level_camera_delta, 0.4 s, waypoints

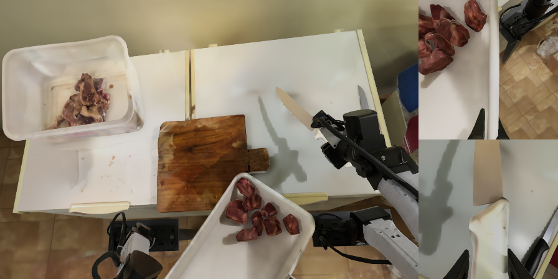R 236 788 242, -13 87 47, 78 -21 59, 39. L 39 697 -129, 23 86 46, 81 9 -57, 5. Camera 901, -13 94 32, 99 14 0

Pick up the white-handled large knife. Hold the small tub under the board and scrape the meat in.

R516525505490520520461 L513480565504512498495
